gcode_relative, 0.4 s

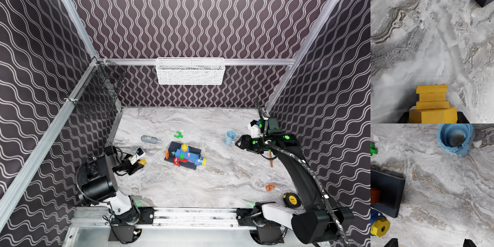R 284 -230 220, 42 32 -85, -6 -92 -38, 55. L 270 321 20, 40 -50 -77, -77 -63 1, 36. Camera -104 45 890, 62 1 -79, 1 -100 0

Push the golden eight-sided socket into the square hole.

T1 G91 G1 X0.0 Y0.0 Z0.0 A0.0 B0.0 C0.0 S56.2
T2 G91 G1 X4.4 Y-11.1 Z40.9 A0.1 B-0.3 C-4.0 S0.0
